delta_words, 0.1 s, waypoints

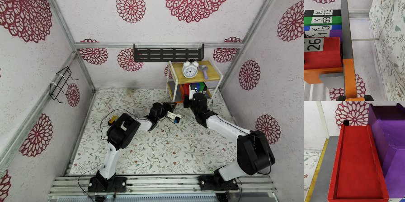R 235 650 586, -10 32 94, 99 -1 11, 30. L 154 725 567, 77 11 62, -9 99 -7, 18. Camera 880, 0 77 64, 100 0 0

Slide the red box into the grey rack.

R down 3 near 1 tipnear 1 close 11 L right 0 cw 1 close 15
